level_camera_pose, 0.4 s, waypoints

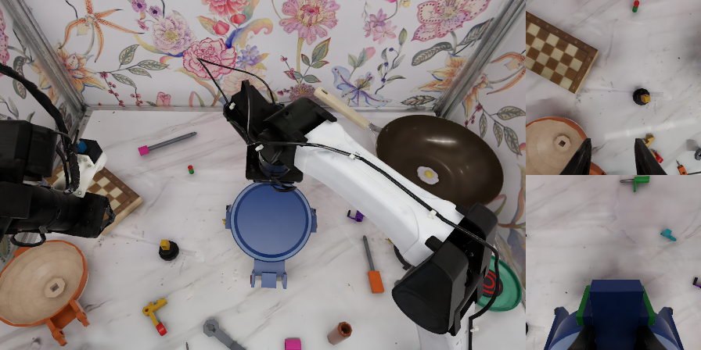R 29 518 377, 1 91 42, 100 0 -4, 30. L -284 492 260, 7 91 41, 99 0 -17, 41. Camera 696, 1 81 58, 100 -1 0
R507630344501591542600500496030 L429623315507591541599500483041

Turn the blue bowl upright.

R507629345501590543600501495000 L429623315507591541599500484040
